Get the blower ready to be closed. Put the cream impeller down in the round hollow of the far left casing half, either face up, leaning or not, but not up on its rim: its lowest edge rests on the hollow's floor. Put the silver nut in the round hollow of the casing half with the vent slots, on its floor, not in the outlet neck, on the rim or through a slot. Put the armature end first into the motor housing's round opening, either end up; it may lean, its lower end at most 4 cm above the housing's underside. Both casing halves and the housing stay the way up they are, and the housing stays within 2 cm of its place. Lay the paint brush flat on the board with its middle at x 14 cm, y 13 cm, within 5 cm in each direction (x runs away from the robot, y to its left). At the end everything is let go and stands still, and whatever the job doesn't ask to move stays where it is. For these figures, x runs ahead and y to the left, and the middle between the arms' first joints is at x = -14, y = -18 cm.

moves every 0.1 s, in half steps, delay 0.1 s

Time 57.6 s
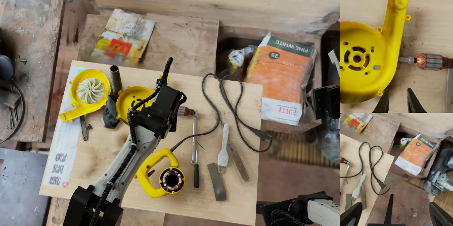C574 R592668311488587547597499526094 L499728309503593536599501489028

L628450395501524498507
L626452396501524498500
L618448406501522498505
L615446418501520496500
L602452436502516494505
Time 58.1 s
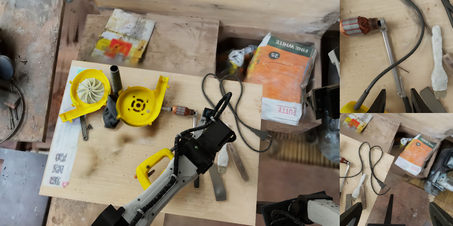C574 R592668311488587547597499526094 L527725287510595531595500468037

L586474445501514498500
L558506462497496503500
L542522480495480502500
L523534500497466501500
L513538511498460499500
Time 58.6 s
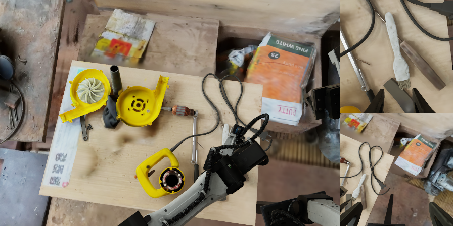C574 R592668311488587547597499526094 L541731278510596527595499468040

L509522516501464498500
L511506517503470497500
L511484515506480496500
L510472513507488494500
L509468510508494495500
